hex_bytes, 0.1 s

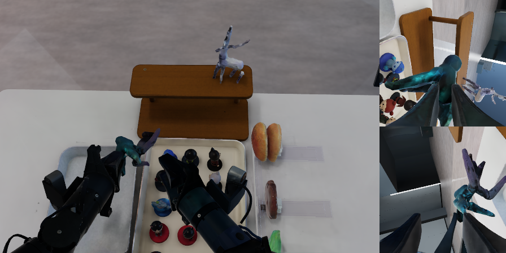R -67 623 295, -59 15 80, -7 97 -24, 38. L -174 658 334, 24 44 87, 2 -89 45, 12. Camera 866, -4 85 53, 100 4 0

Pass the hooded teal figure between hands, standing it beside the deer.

7FA804813819816813A127E98178047F0813818FFF
